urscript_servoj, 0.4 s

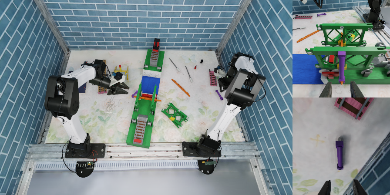R joints -26 120 97 -70 6 -46, 347 -490 76, -8 -7 -99, 34 -94 3, 32. L joints -9 105 70 -55 68 90, 291 97 155, -16 -91 -38, -98 17 0, 28. Camera -171 13 890, 49 -3 -87, -1 -100 2
servoj([-0.4520, 2.0959, 1.6989, -1.2132, 0.0985, -0.7985]) # right
rq_move(165) # right
servoj([-0.1649, 1.8403, 1.2191, -0.9576, 1.1786, 1.5791]) # left
rq_move(178) # left

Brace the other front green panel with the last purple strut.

servoj([-0.4636, 2.1289, 1.7108, -1.1952, 0.0464, -0.8153]) # right
rq_move(163) # right
